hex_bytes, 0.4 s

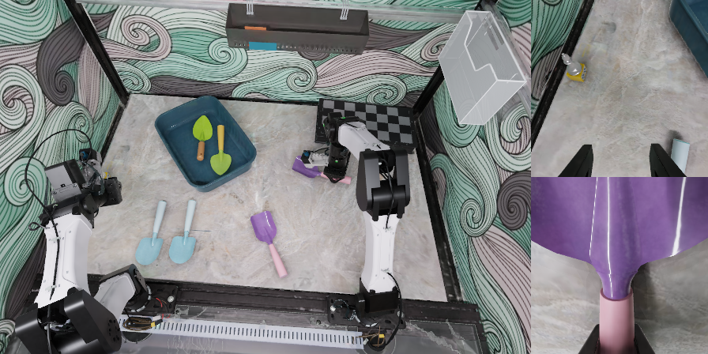R 239 876 506, 11 99 -7, 35 3 94, 23. L -425 739 393, -12 75 65, 98 0 19, 45. Camera 893, 1 87 50, 100 -1 0

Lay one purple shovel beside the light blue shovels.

7D780969C7FA804801FFF8008008008008008007FD
